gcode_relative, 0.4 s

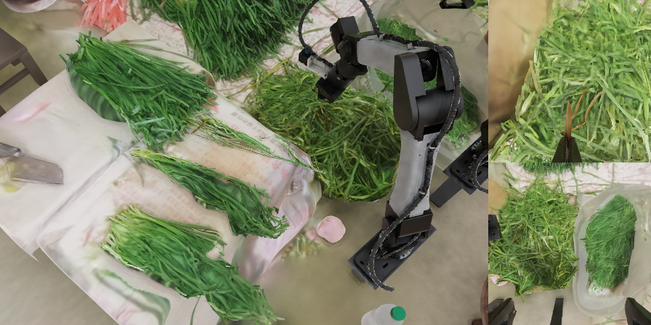R 277 -224 308, 46 -2 -89, 0 -100 2, 93. L 394 12 28, 28 9 -95, 18 -98 -4, 4. Camera 18 606 941, 35 -29 -89, -65 -76 0

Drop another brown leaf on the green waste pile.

T2 G91 G1 X-16.1 Y-44.7 Z-20.2 A0.7 B-1.7 C6.3 S0.0
